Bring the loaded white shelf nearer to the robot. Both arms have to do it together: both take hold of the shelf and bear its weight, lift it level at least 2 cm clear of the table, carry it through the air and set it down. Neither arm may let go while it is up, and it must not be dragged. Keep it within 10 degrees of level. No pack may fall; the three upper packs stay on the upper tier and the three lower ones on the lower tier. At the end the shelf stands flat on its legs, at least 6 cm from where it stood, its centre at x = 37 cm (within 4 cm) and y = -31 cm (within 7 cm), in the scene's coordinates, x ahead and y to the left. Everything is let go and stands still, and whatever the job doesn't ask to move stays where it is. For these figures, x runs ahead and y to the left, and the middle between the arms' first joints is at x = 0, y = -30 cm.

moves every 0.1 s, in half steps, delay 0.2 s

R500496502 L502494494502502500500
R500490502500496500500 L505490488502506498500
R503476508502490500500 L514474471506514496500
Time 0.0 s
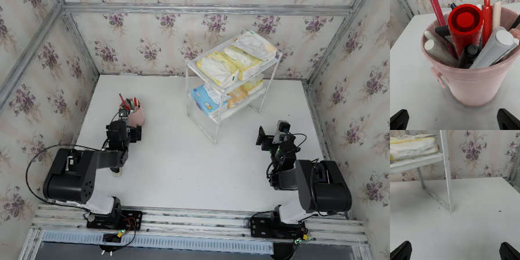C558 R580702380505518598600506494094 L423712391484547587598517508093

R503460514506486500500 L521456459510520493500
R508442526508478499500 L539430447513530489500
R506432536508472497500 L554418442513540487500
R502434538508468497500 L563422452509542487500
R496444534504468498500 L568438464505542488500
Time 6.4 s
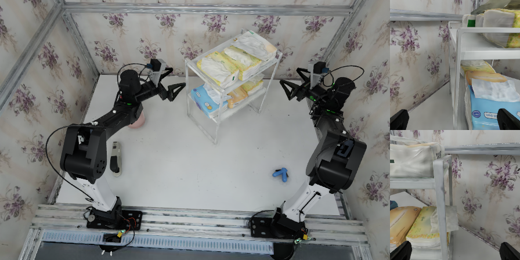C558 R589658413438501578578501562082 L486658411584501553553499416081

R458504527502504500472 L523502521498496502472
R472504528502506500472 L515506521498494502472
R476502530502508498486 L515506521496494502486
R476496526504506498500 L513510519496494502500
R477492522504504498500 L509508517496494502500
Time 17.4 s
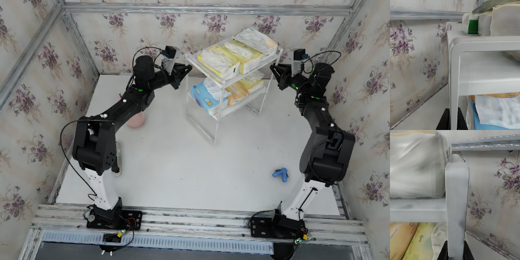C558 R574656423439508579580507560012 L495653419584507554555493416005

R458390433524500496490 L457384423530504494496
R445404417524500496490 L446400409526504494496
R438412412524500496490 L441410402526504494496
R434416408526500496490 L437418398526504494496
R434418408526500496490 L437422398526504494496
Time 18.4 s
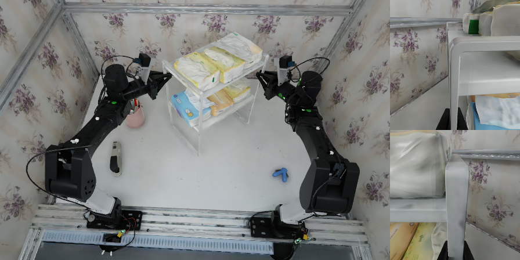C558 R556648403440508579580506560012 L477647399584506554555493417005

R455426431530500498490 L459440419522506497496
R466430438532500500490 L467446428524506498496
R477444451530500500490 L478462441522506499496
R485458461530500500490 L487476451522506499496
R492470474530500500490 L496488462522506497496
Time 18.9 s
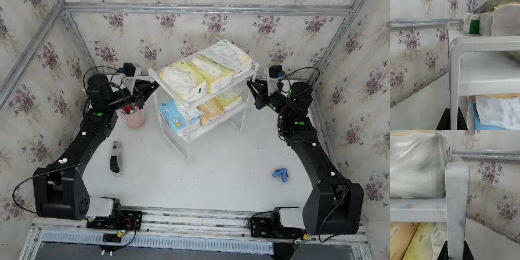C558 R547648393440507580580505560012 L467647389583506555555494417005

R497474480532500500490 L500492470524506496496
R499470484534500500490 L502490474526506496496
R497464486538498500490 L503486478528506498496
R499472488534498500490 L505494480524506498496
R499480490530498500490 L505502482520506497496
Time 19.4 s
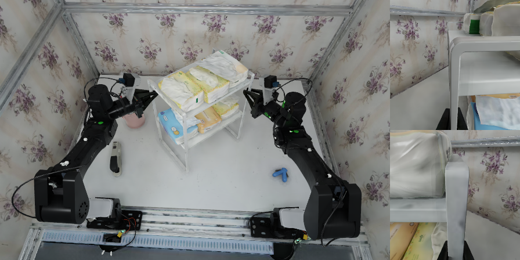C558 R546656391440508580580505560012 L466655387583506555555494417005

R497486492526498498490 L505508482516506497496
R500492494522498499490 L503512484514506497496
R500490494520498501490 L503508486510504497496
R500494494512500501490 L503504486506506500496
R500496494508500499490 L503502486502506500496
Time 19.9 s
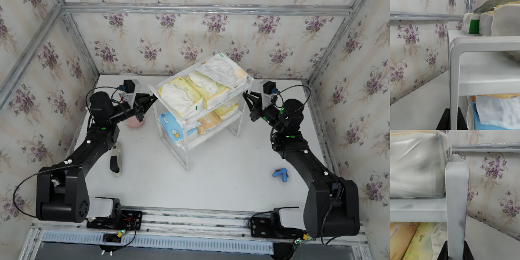C558 R545658390440502580580500560012 L466658386583501555555500417005

R500500496504500500490 L503504488498504498496
R500506496500500500490 L505506486498506498496
R500512496498500500490 L505508486496506498496
R500514496 L503508486496504498496
R500514496496500498490 L503506486496506498496
R500514494 L503506486496506498496
R500514494 L503504486496506498496
R500514494 L505504486496506498496
R500514494 L505504486496506498496
R500514494 L505506486496506498496
R500514494 L503504486496506498496
R500514496 L505504486496506498496
R500512496 L505506486496506498496
R500512496 L505506486496506498496
R500512496 L503506486496504498496
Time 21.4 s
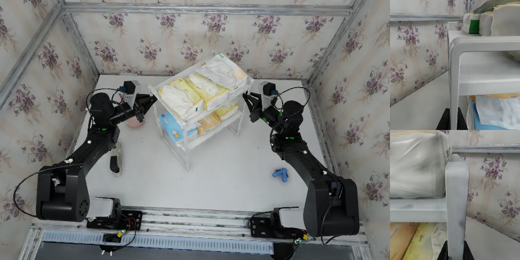C558 R545659390440501580580500560012 L466658386584501555555500416005

R500512496 L503506486496504498496
R500512498 L503506486496504498496
R500512498 L503506486496504498496
R500512498 L503506486496504498496
R500512498 L501506488496504498496
R500512498 L501506488496504498496
R500512498 L503504488496504498496
R500512498 L503506488496504498496
R500512498 L503506488494504500496
R500524500492500499490 L500514496492500501496
R502538502486502499490 L496522506490496501496
R502536502486502499490 L496520506490496501496
R502536502486502499490 L496520504490496501496
R502536502486502499490 L496520504490496501496
R502536502486502499490 L496520504490496501496
R502536502486502499490 L496522504490496501496
R502534502488502499490 L496520504490496501496
R502534502488502499490 L496520504490496501496
R502534502488502499490 L496520504490496501496
R502534502488502499490 L496520504490498501496
R502534502488502499490 L496520504490498501496
R502534502488502499490 L498520504490498501496
R502532502488502499490 L498520504490498501496
R502532502488502499490 L498520504490498501496
R502532502488500499490 L498520504490498501496
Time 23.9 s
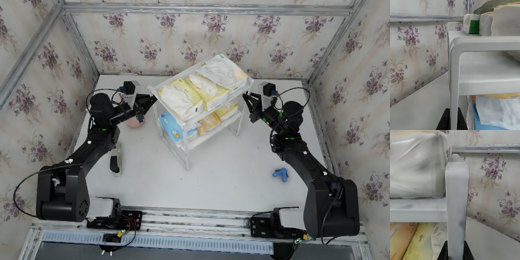C558 R545659390440501580580500560013 L466658386584501555555500416005

R502532502488500499490 L498520504490498501496
R502532502488500499490 L498520504490498501496
R502532502488500499490 L498520504490498501496
R502532502488500499490 L498520504492498501496
R500530502490500499490 L498520504492498501496
R500528502490500499490 L498520504492498501496
R502528502490500499490 L498520504492498501496
R502528502490500499490 L498520504492498501496
R500528502490500499490 L498518504492498501496
R500528502490500499490 L498518504492498501496
R500528502490500499490 L498518504492498501496
R502528502490500499490 L498518504492498501496
R500528502490500499490 L498518504492498501496
R500528502490500499490 L498518504492498501496
R502528502490500499490 L498518504492498501496
R502528502490500499490 L498518504492498501496
R502528500490500499524 L498518502492498501531
R502528500490500499524 L496518502492498501531
R504522498490500501518 L496510500496498500521
R502466502510498503500 L494480500510498501500
R509432489522498507500 L479464491518498501500
R518424475526498506500 L465462482520498501500
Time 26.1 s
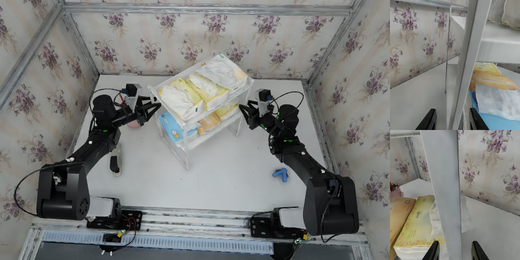C558 R546672389442517580581508558035 L466665386584507555555490417034

R531420456526496506500 L446458467522498501500
R540410443529496508500 L439448456524502500500
R538398441531492508519 L441436450526504500519
R530396440528490506519 L449430449526508502519
R519382453528488504532 L465416456526510502531
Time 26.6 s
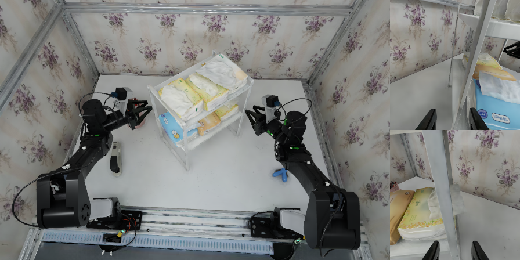C558 R554672381445516582584508554044 L455665382581507558559488420044

R509372459526488504522 L475406462524510504522
R500362472526486502530 L488390471524510504530
R497344480530488502519 L493376478526508506520
R493360486530490500510 L499400482526506506510
R493388486528490500500 L501430486522504507500
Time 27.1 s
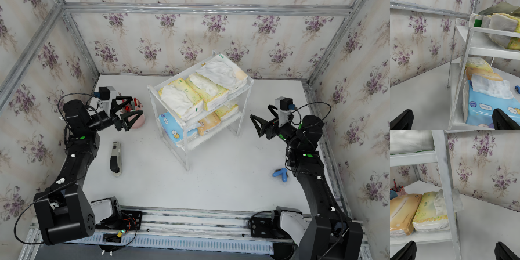C558 R559661375444513582583509556093 L449654377583504556556488418093

R493414488526492500500 L501454488520502507500
R493418490526492500500 L499456490522500507500
R493414492528492500500 L499452492524500506500
R493412492530492500500 L499450492527500508500
R495410492530494500500 L499450492527500508500
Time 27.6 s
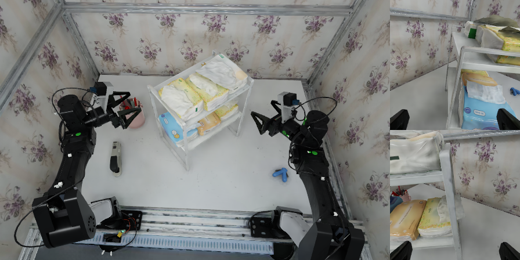C558 R558658374443514581582510556093 L449652376583504555555487417093

R495410492530494500500 L499450492527500508500
R495410492530494500500 L499448492529500508500
R495410492530494500500 L499448492529500508500
R496410494532494500500 L499448492529500508500
R496408494532494500500 L499448492529500508500
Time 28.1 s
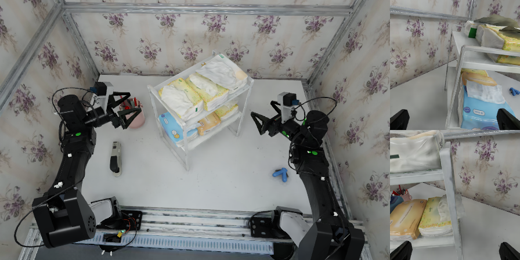C558 R558659374443514581582510557093 L449652376583504555555486418093

R496408494532494500500 L499448492529500508500
R500500500500500500500 L500500500500500500500
L500500500
R500494500
R500462502514498501500
R498438504522498501500
R496432504524496500500
R496432504524496500500
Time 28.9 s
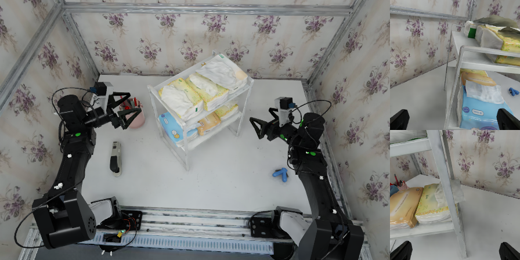C558 R559667374444523580583516554093 L449652376583505555555485418093

R496430504526496500500
R496428504526496500500
R496428504526496500500
R496428506526496500500
R496428506528496500500
R498426506528496500500
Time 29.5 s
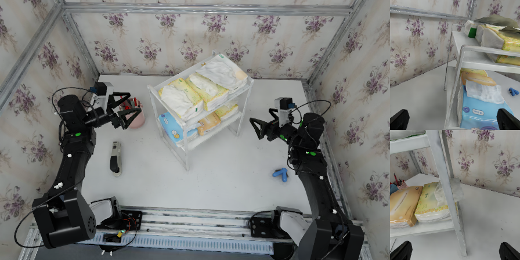C558 R559668373444524579583516553093 L449652376583505555555485418093

R498426506528496500500
R496426506528496500500
R494426504528496500500
R496426506528496500500
R496426506528496500500
R496426506528496500500
R496426506526496500500
R498426506526496502500
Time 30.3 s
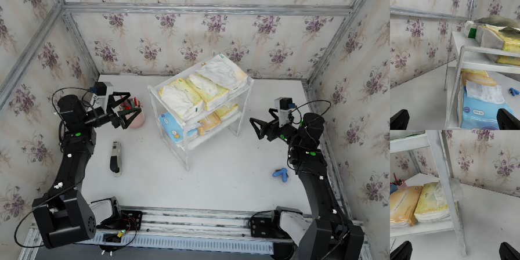C558 R559668374444524580583516553093 L449652376583505555555486418093

R498426506526496502500
R496426506528496502500
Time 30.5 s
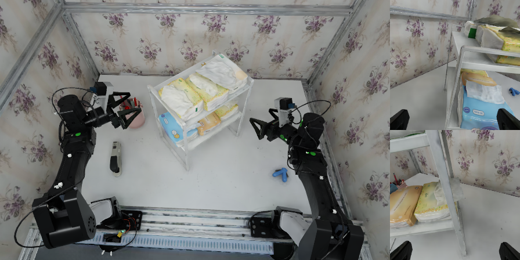C558 R559668373444524580583516553093 L449652376583505555555486418093

done
